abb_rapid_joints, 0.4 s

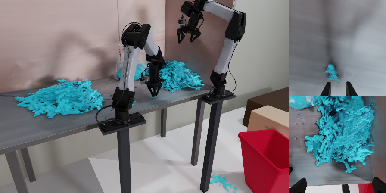R joints 15 77 97 -84 7 14, 272 -258 312, 44 -1 -90, -1 -100 0, 95. L joints -55 113 74 -48 1 -72, 202 11 24, 1 -4 -100, 27 -96 4, 23. Camera -767 620 505, 80 -45 -40, -49 -87 0
T_ROB_R: MoveAbsJ [15.4,77.2,97.0,-84.3,7.0,14.2], vmax, fine, tool0;
T_ROB_R: g_MoveTo 94.6;
T_ROB_L: MoveAbsJ [-55.4,113.4,73.8,-48.4,1.1,-71.6], vmax, fine, tool0;
T_ROB_L: g_MoveTo 22.8;

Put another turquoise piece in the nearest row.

T_ROB_L: MoveAbsJ [-55.4,113.5,73.9,-48.9,0.3,-71.7], vmax, fine, tool0;
T_ROB_L: g_MoveTo 23.3;
